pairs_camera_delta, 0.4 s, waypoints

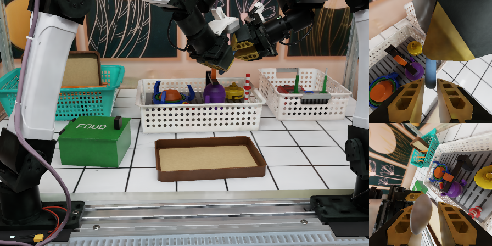R 131 -183 979, -86 41 32, 50 52 69, 22. L 93 -140 959, 50 52 70, 70 24 -68, 18. Camera 403, 0 -93 -37

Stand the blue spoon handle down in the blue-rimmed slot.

R: position x=+0 y=-1 z=-1 rotation rx=-0.3 ry=-0.5 rz=+0.0 grip=-22 | L: position x=+1 y=-1 z=+1 rotation rx=+0.5 ry=+0.0 rz=-0.1 grip=-13
